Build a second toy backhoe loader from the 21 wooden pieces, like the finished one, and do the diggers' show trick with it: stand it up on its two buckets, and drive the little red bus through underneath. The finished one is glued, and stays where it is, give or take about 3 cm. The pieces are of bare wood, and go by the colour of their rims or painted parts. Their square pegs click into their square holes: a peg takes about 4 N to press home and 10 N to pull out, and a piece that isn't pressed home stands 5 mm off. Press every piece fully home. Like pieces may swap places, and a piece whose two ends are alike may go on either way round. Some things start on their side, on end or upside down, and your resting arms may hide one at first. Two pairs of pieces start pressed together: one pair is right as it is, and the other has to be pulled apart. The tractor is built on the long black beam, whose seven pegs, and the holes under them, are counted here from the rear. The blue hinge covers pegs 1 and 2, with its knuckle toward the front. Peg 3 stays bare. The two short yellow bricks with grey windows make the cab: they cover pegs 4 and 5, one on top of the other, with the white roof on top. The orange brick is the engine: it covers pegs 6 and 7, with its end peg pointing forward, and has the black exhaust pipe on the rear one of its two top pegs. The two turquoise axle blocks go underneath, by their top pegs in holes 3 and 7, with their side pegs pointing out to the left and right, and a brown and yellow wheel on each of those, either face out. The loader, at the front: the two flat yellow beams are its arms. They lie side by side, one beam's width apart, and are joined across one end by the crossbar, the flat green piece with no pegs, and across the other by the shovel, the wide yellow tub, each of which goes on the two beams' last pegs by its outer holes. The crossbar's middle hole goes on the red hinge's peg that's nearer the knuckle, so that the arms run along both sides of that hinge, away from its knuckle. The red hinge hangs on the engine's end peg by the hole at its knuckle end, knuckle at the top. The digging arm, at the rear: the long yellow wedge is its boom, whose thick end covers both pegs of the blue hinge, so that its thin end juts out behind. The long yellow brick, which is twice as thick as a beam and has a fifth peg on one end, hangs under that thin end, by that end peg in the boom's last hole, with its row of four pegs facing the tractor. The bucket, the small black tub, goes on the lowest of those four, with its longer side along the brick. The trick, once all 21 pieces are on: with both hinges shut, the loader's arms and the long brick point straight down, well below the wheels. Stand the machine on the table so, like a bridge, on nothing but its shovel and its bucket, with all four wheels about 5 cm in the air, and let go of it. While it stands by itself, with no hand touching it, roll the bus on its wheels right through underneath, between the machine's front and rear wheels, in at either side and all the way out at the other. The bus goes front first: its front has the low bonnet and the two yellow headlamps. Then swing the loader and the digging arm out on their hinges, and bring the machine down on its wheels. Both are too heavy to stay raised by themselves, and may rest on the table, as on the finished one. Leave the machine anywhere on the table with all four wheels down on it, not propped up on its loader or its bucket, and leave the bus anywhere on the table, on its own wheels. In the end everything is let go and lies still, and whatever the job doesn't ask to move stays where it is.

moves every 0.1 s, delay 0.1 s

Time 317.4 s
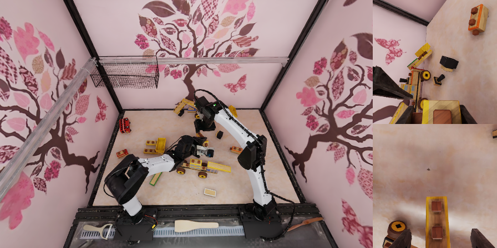C551 R523679385486596523597509522059 L530680367572535560502586448042

L499504499
L499504499
R502499501 L499504499
R502499501 L499504499
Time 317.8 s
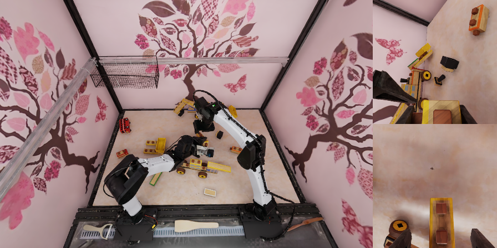C551 R522680385484596522597510523059 L530681367572535560502586448042

R502499500 L499504499
R502499500 L499504499
L499504499
L499504499
L499503500
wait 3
R500501501
R500503502502500500500
R499512503
